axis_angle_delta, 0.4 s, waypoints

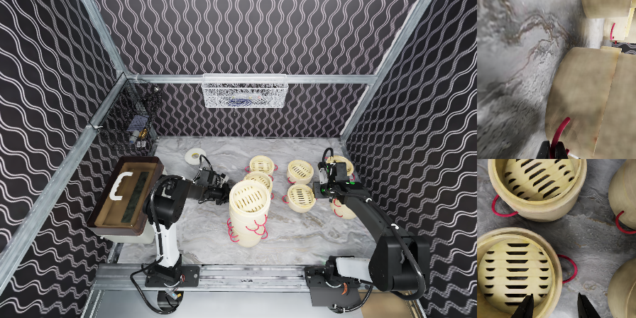R 325 -301 114, 50 2 -87, 5 -100 1, 37. L 332 64 27, 8 -88 -47, 7 -47 88, 6. Camera -115 57 895, 62 0 -79, 0 -100 0

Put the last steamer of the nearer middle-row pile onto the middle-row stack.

right position: 0.2 -0.3 -1.8; rotation: 0.20 -0.88 0.42 1.3; gripper: 4.0
left position: 0.0 0.0 0.0; gripper: 0.5
